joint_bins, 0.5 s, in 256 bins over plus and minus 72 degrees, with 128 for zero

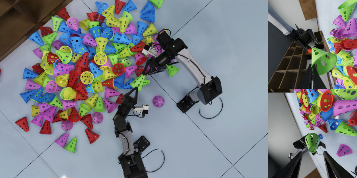R joints -6 89 76 -80 -61 9, 276 -108 226, 7 88 -47, -25 -44 -86, 57. L joints -23 78 19 69 49 97, 252 -11 217, 31 -95 9, 26 -1 -97, 3. Camera 206 40 1499, 4 -3 -100, -67 -74 0

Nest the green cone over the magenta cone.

128 127 127 129 127 129 162 128 128 128 128 128 128 0
